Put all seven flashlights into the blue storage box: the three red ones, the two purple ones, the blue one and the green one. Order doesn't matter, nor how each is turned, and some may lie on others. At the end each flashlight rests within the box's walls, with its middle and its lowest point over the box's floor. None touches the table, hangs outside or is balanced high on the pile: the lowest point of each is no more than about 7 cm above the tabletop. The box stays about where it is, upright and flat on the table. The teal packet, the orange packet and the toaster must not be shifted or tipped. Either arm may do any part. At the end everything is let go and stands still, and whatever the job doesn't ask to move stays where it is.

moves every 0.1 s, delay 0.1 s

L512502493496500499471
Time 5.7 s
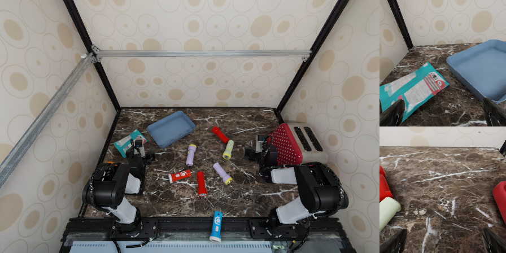C550 R585706374501550586600498500093 L434695375488527596599508510093

L524503485492500498471
L533504479489500498484
L533509475487498497500
L528519473483495498500
L525524473481494499500
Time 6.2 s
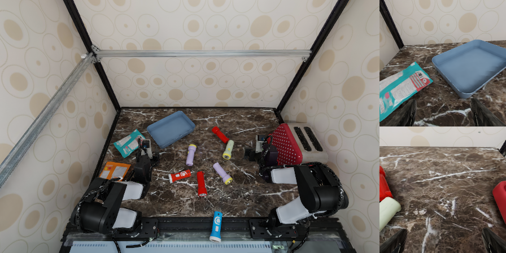C550 R585706374501550586600498500093 L447692369494532595600506504064

L524519474482493499500
L524513476483492499500
L524510476484492499500
L523511475484492499500
L521511474485492500500
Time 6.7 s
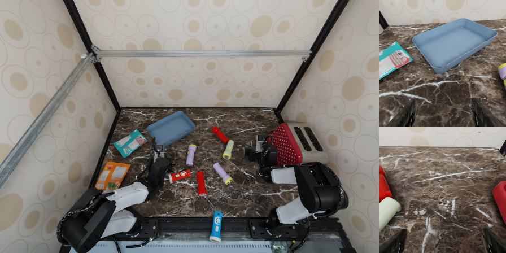C550 R585706374501550586600498500093 L461696360496548588600505502064

L521510474485492500500
L522510474485492501500
L522510474485492501500
L522509473486493501500
L521508473486493501500
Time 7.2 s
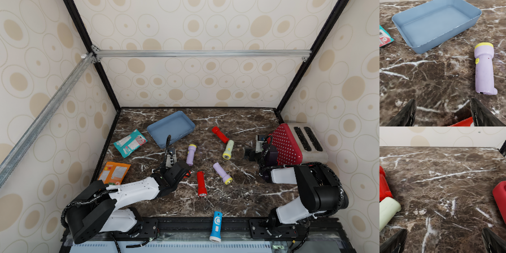C550 R585706374501550586600498500093 L477698350497564577600503502064

L522507474487493501500
L522507474487493502500
L523506474487494501500
L524507473486495501500
L525506473486495501500
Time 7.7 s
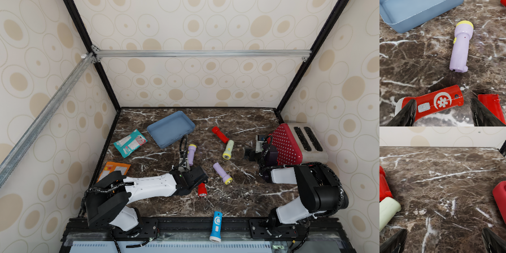C550 R585706374501550586600498500093 L491700341496575566600501504064

L526507472485496501500
L513506479489496502500
L510505480490497502500
L508505481490497503500
L513504482490498503500
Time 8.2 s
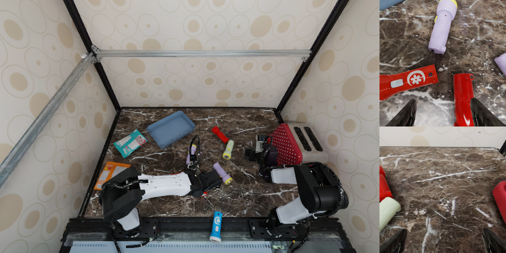C550 R585706374501550586600498500093 L502701334498582557600498506064

L509503486493498503500
L504503488493498504500
L502503488494498504500
L504503489494499504500
L503503490495499504500
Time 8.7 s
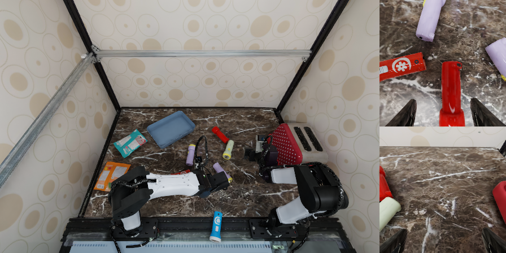C550 R585706374501550586600498500093 L509702329498587550600498508064

L502502491496499504500
L501502491496499504500
L501501491496499504500
L501501492496499504500
L499502494497499505500
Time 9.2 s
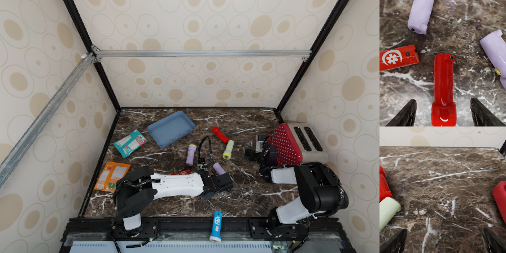C550 R585706374501550586600498500093 L512702327499588547600497508064

L496502495498500505500
L494502495498500505500
L493501496498500505500
L493501496499500505500
L493500497499500505500
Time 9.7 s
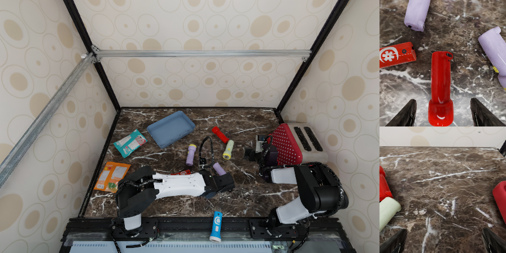C550 R585706374501550586600498500093 L513703326499589545600498508064

L495500497499499504500
L496500499
L497500500
hold
hold
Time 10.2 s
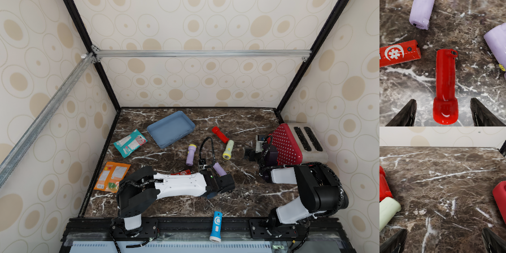C550 R585706374501550586600498500093 L511703325495590544600501509064

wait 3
L502510505
L504520510
L504519509
L502522508
L499522508
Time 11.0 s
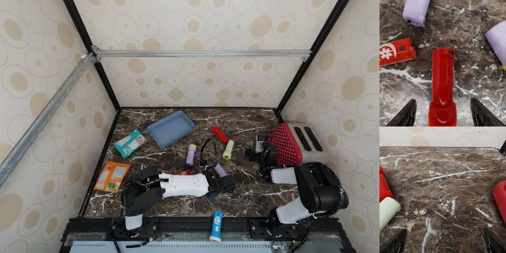C550 R585706374501550586600498500093 L513707326495590544600502509064

L498523508
L498518506
L498515507
L499512508
L497513508
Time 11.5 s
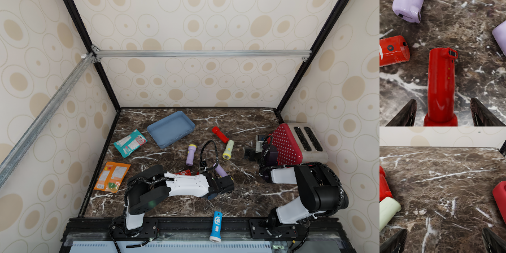C550 R585706374501550586600498500093 L513712327495590544600501509064

L496514508
L496514507
L496514507
L496513506
L496510505
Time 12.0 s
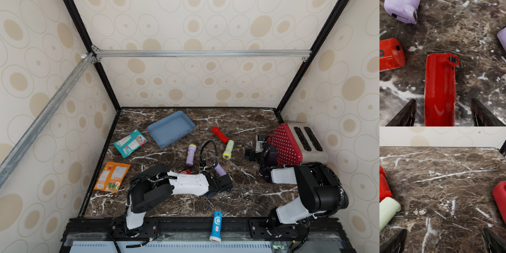C550 R585706374501550586600498500093 L513715329495590544600501509064

L496507503
L496506502
L495506502
L495506502
L496505501
